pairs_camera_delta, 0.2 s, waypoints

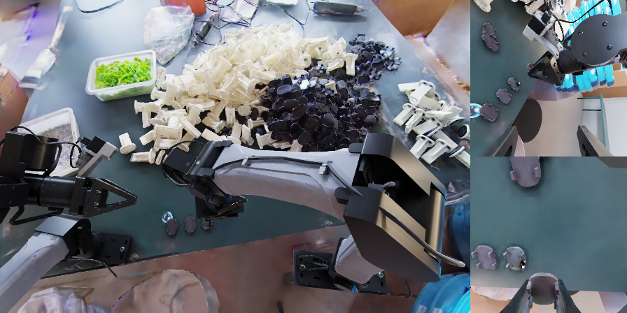R -34 137 583, 1 48 88, 99 -13 6, 27. L -215 86 475, 93 16 32, 34 -9 -94, 62. Camera 632, -4 -48 -87

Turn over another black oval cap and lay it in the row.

R: position x=+4 y=+12 z=+14 rotation rx=-0.5 ry=+0.5 rz=-0.4 grip=-10 | L: rotation rx=-0.1 ry=+0.0 rz=+0.0 grip=+1
